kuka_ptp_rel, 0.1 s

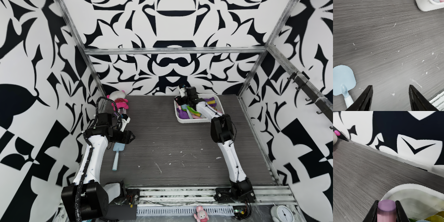R joints 20 151 131 -14 -18 4, 638 -26 88, 64 55 -54, 51 -83 -24, 25. L joints 8 68 59 -58 27 17, 268 265 177, 39 -41 -83, -32 -90 29, 55. Camera -118 63 895, 62 -1 -78, -1 -100 0

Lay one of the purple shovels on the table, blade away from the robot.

R: PTP_REL {A1 0.02, A2 -0.90, A3 0.13, A4 -0.64, A5 0.04, A6 0.09}
R: GRIP(0.0)
L: GRIP(55.4)
